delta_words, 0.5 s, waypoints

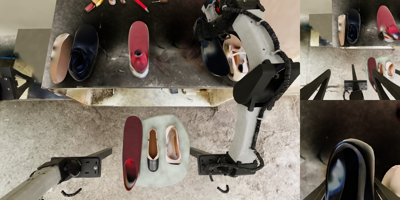R 259 561 458, -13 91 40, 96 2 27, 70. L -350 324 126, 0 89 46, 100 0 0, 94. Camera 638, 1 97 23, 100 -1 0

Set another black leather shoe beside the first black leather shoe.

R left 2 up 13 near 1 tipaway 1 close 22 L tipaway 0 open 1
